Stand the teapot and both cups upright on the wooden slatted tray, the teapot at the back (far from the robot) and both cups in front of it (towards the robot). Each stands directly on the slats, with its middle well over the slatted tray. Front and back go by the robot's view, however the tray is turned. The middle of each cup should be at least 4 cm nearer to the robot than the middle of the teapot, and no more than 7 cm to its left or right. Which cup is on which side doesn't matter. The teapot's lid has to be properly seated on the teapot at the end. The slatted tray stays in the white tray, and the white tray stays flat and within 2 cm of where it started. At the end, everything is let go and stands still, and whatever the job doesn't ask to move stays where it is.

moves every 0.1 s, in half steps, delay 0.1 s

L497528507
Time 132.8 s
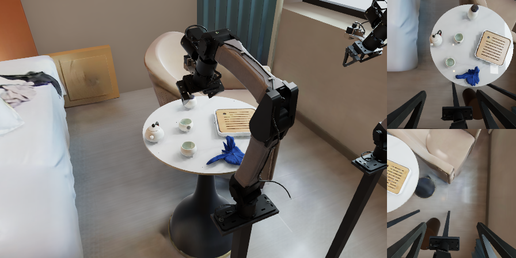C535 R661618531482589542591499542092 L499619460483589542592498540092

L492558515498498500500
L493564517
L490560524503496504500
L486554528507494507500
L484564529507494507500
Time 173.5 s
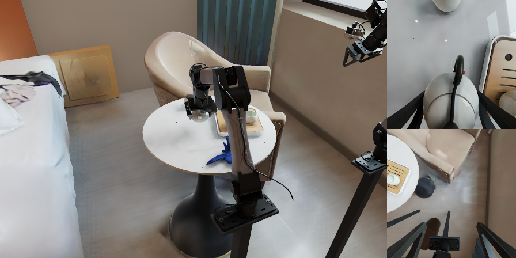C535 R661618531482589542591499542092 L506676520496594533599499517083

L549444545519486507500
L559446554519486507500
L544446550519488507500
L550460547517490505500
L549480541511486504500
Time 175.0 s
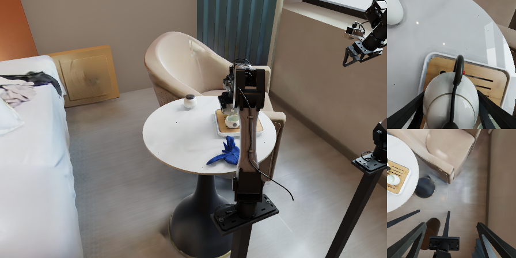C535 R661618531482589542591499542092 L541678536490593536596499528083

L512494523509494505500
L507492521511494504500
L501490520511494504500
L497492521511496504500
L497498521511496504500
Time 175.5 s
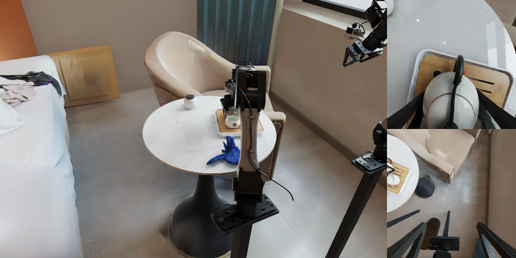C535 R661618531482589542591499542092 L543681536489593535596500530083

L497500521513496504500
L497500519511496504500
L498500516509498505500
L498498512509498505500
L498498510507498505500
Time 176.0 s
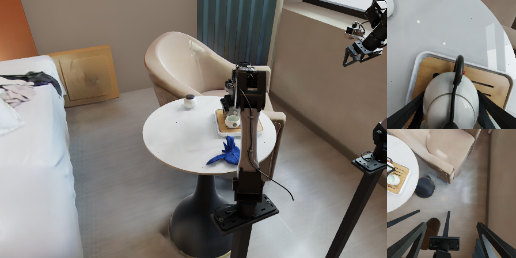C535 R661618531482589542591499542092 L543681537489592537595499530083

L498498510507498505500
L496498511507498505500
L497498509507498503500
L497500507
L496498503
hold
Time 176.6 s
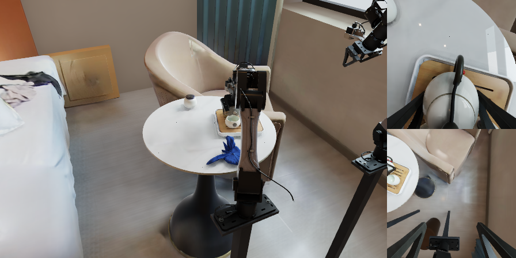C535 R661618531482589542591499542092 L543681539487591540595500531083

hold
L499498496
L499498494
L499498494
L499498494
L499498496
L501498496
L501498496498500500514
L499500496498500500509
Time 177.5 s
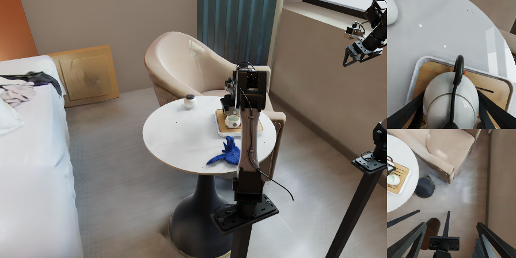C535 R661618531482589542591499542092 L543681539487591540595500531085

L499498496498500500507
L499498496
L499498496
L500496498
L503462491502500500500
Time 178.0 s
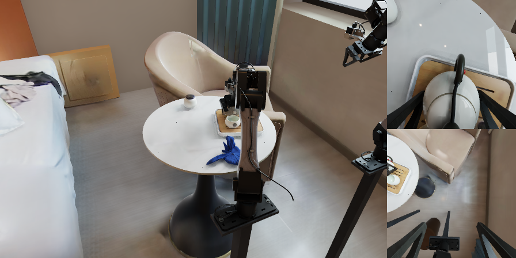C535 R661618531482589542591499542092 L543682539487591539595500531092

L504426487
L510382476512500498500
L516344469522500499500
L519330467528502498500
L520348460524502498500
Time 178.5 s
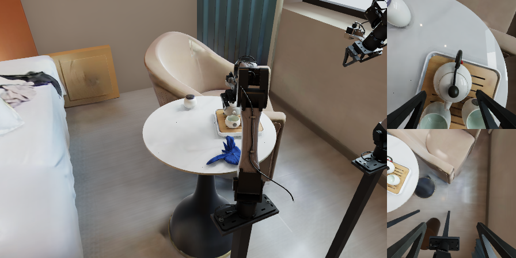C535 R661618531482589542591499542092 L544668534487590542595499531092

L512414472512500500500
L505474483
L501510492
L499514496
L500510498
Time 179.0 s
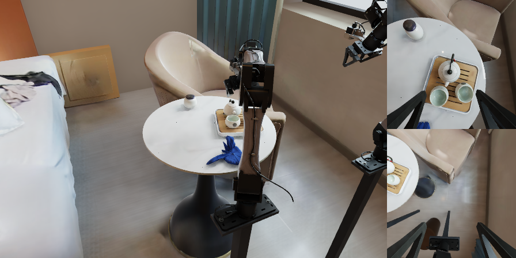C535 R661618531482589542591499542092 L546652530489586549595495531092

L500508500
L502508502
L503504504
L501504504
L501504504
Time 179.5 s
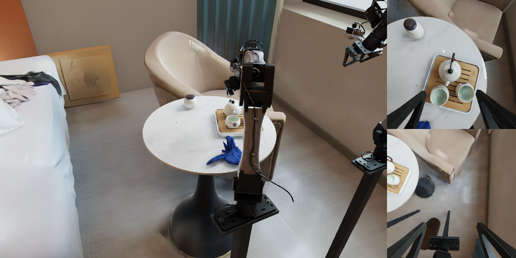C535 R661618531482589542591499542092 L546653530488586549595496531092

L499504504
L498504502
L500504502
L500504502
L500504502
L500504502
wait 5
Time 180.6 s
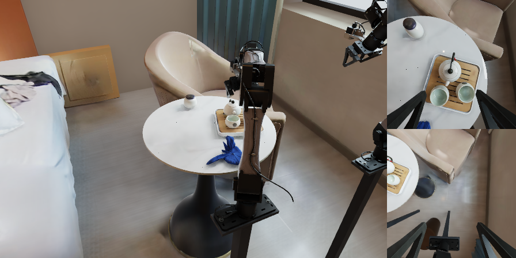C535 R661618531482589542591499542092 L546653530488587549595496531092

hold
hold
hold
hold
hold
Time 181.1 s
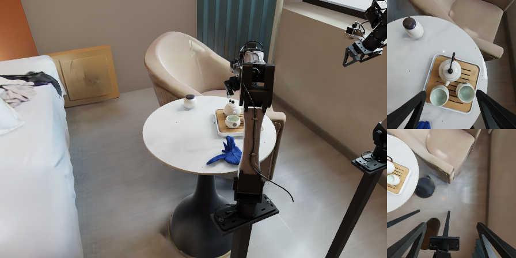C535 R661618531482589542591499542092 L546653530488587548595496531092

hold
hold
hold
hold
